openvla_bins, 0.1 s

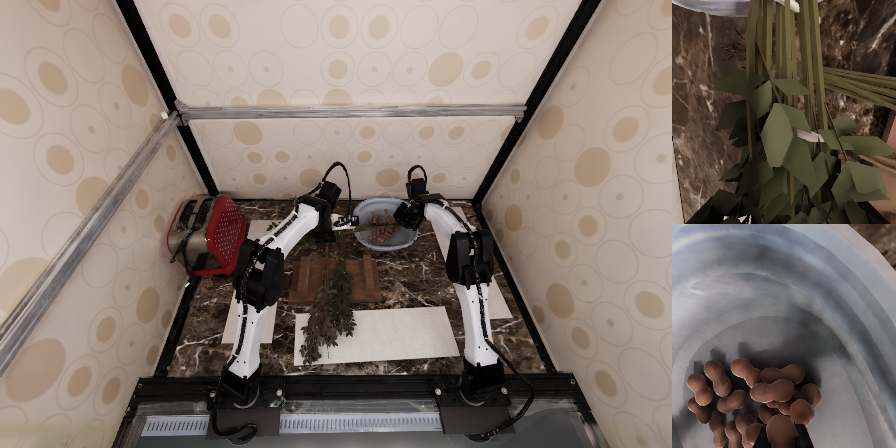R 254 -9 1099, -18 23 96, 80 60 0, 12. L -35 25 976, 7 28 96, 10 95 -29, 71. Camera 896, 0 -64 -77

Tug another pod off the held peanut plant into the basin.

128 125 123 127 128 127 93 128 128 128 128 128 128 84
